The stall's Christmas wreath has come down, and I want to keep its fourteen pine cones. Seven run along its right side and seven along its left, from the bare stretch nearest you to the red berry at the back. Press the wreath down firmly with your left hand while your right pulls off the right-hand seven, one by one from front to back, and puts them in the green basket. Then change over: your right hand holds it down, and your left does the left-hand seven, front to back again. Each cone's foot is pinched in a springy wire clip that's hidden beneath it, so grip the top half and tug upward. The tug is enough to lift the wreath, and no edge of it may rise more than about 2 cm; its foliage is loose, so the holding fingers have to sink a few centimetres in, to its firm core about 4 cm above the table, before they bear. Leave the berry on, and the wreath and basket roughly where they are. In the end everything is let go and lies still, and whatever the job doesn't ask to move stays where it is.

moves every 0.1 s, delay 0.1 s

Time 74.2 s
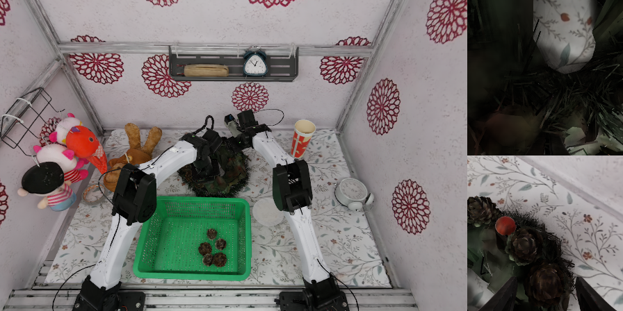C550 R503698433463579549581501559064 L483706389515599507597484516000

L490570491492501509500
R500498500 L490570491492501509500
R500498500 L490570491492500509500
R501498500 L490570491492500509500
R501498500 L490570491492501509500
R500498500 L490570491492501509500
R500498500 L490570491492501509500
R501498500 L490570491492500509500
R500498500 L490570491492500509500
R500498500 L490570491492501509500
R501498500 L490570491492501509500
L490570491492500509500
L490570491492500509500
L490570491492501509500
L490570491492501509500
R500498500500501500460 L490570491492500509500
R500499500500501500460 L490570491492500509500
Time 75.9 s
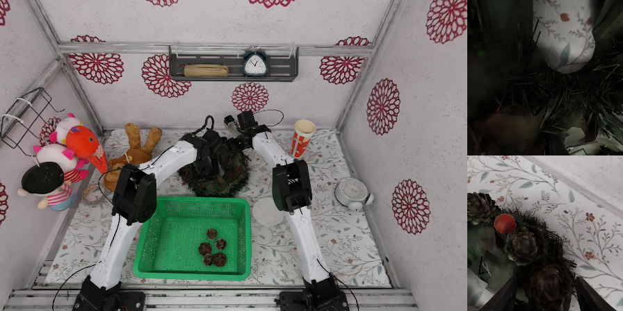C550 R503699433463579549581501559056 L483706389515599507597484516000

R500498500500501500460 L490570491492501509500
R500498500500500500463 L490570491492501509500
R500495501501500501463 L490570491492500509500
R500492501502500501463 L490570491492500509500
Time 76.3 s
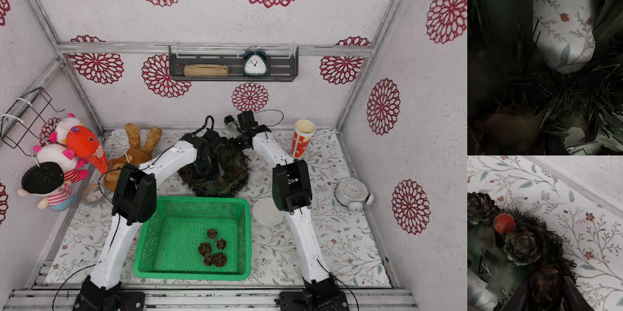C550 R503699433463579549581501559038 L483706389515599507597484516000

R497476505507500504490 L490570491492500509500
R495460508513499506490 L490570491492501509500
R496442507513499506490 L490570491492500509500
R496425506513499506490 L490570491492500509500
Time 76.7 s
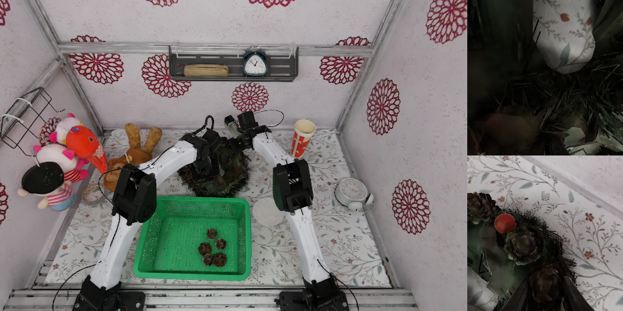C550 R503699433463578550581501559038 L483706389515599507597484516000

R496421503511499506490 L490570491492500509500
R497418501512499506490 L490570491492500509500
R498435500510499505490 L490570491492500510500
R499466497504499503490 L490570491492500510500
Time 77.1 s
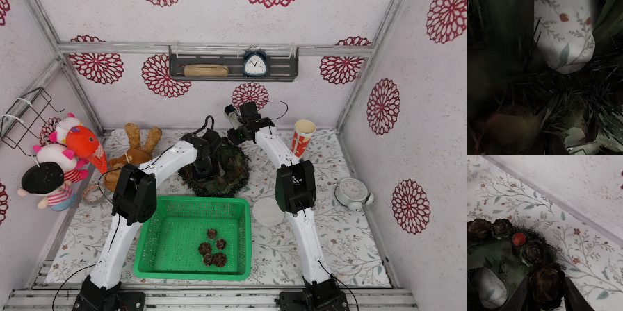C550 R502682434460572556580498559038 L483706389515599507597484516000

R499492498 L489571490491500510500
R500503498 L489571490491500510500
R499502499 L489571490491500510500
L489571490491500510500
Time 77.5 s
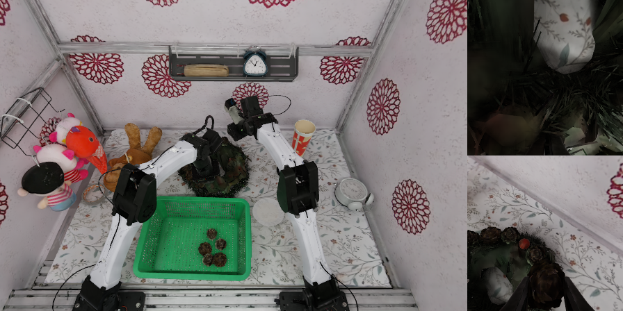C550 R502676433459571557580498560038 L483706389515599507597484516000

R498500501 L489571490492500510500
R499501502 L489571490492500510500
R500502501 L489571490492500510500
R500504501 L490570491492500509500
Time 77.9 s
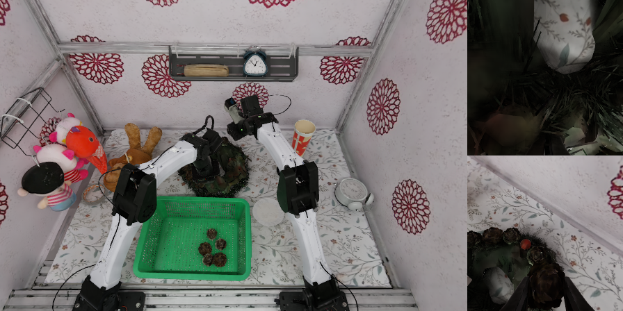C550 R502675433458570557580499560038 L483706389515599507597484516000

R500504501 L490570491492500509500
R500504501 L490570491492500509500
R500504501 L490570491492501509500
R500504501 L490570491492500509500
R500504501 L490570491492500509500
R500504501 L490570491492500510500
R499503501 L490570491492500509500
L489571490492500510500
L489571490491500510500
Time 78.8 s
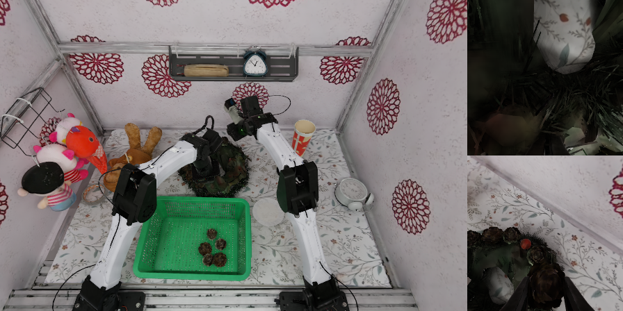C550 R502676433458571557580499560038 L483706389515599507597484516000

L490570491492501509500
L489571490492500510500
R500498501 L489571490491500510500
R500498501 L490570491492500510500
R500498501 L489571490492500510500
L489571490491500510500
R505499486 L489571490491500510500
R509499471501499500490 L489571490491500510500
R517497445 L489571490492500510500
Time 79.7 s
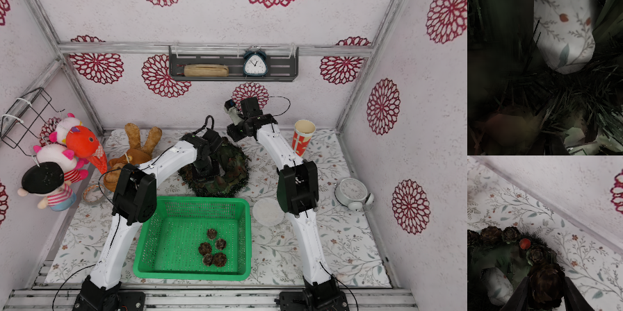C550 R502680432458572555580500560038 L483706389515599507597484516000

R520476434506498503490 L489571490492500510500
R516460429512497505490 L489571490491500510500
R511457429514496507490 L490570491492501509500
R500467428512496506490 L489571490492500510500
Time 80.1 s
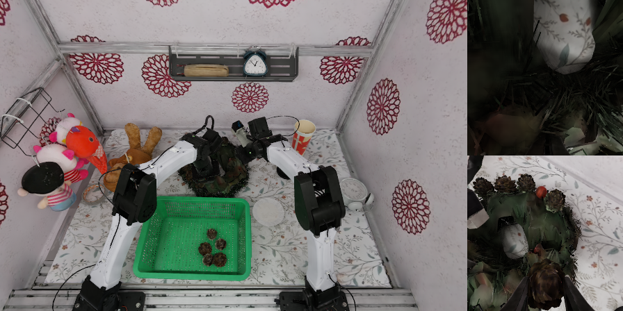C550 R510683407459575551579502561038 L483706389515599507597484516000

R492479424509496505490 L489571490491500510500
R478487423506496504490 L489570490492500510500
R473490424505498503490 L489571490492500510500
R466490431505500503490 L489571490491500510500
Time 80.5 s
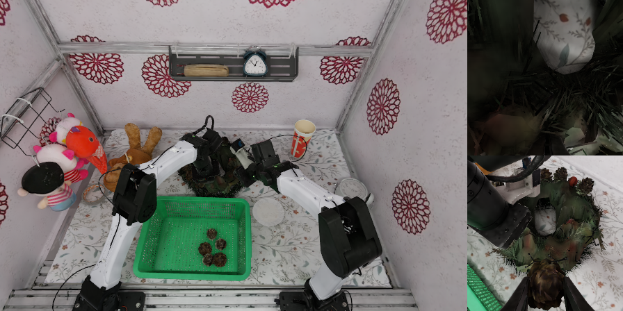C550 R506679381452570553575501566038 L483706389515599507597484516000

R462493435505502503490 L490570491492500509500
R462502439504503503490 L489571490491500510500
R464510443503505502490 L489571490491500510500
R474525454501507498490 L489571490491500510500
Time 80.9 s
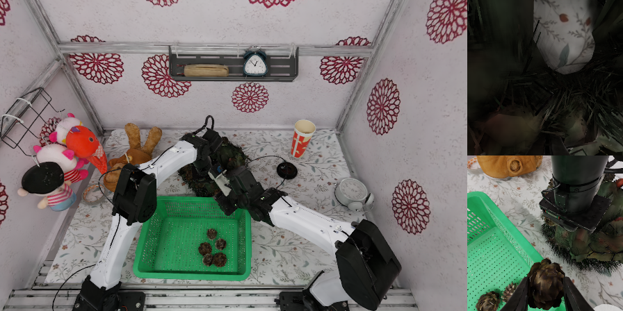C550 R489679357446568550569501572038 L483706389515599507597484516000

R480534464499509495490 L489571490492500510500
R488548475498509492490 L489571490492501510500
R493560479497509490490 L489571490491500510500
R498557483498508490490 L489570491492500510500
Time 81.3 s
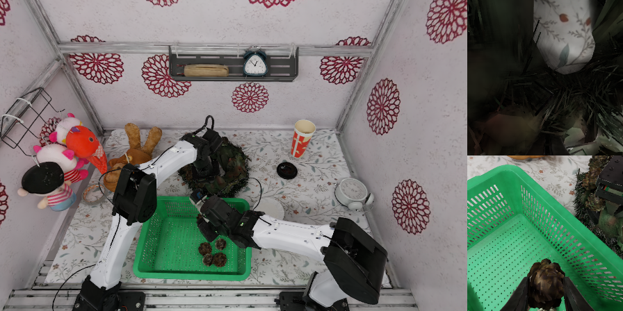C550 R479691342450573547569500572038 L483706389515599507597484516000

R497547486499507492490 L489571490492500510500
R500525494501506497518 L489571490491500510500
R504509501502505499518 L489571490492500510500
R506497505503505500517 L489571490492500510500
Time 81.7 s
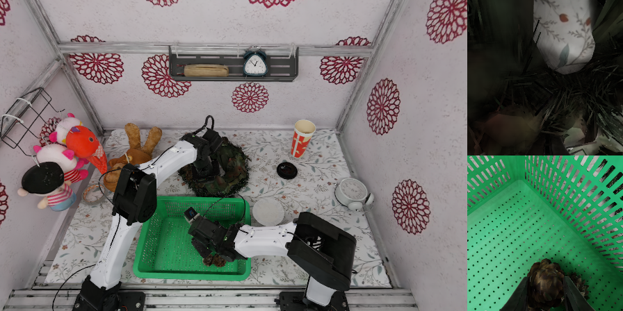C550 R476706336458579545571497571046 L483706389515599507597484516000

R507495504503504500500 L489571490491500510500
R512482510504503501500 L490570491492500509500
R516468518506502502500 L489571490492500510500
R523445529508502505500 L489571490491501510500
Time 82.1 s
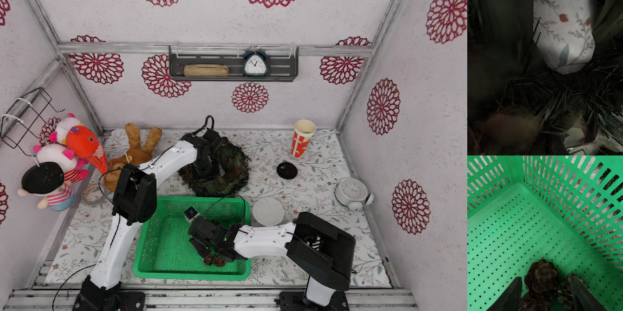C550 R476705337458578547572498569054 L483706389515599507597484516000

R528428537509501506500 L489570491492500510500
R533425543510499507500 L489571490492500510500
R536430545510498506500 L489571490491500510500
R546457549506497501500 L489571490492500510500
